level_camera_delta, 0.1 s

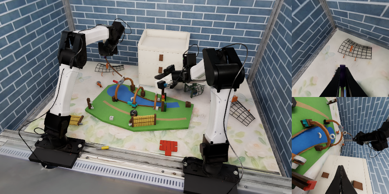R 59 544 859, -84 32 44, -23 -94 24, 0. L -238 524 1075, -41 70 59, 90 20 38, 12. Camera 704, 0 62 79, 100 0 0

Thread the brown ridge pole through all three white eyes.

R500500500500500500500 L497498501501500500488
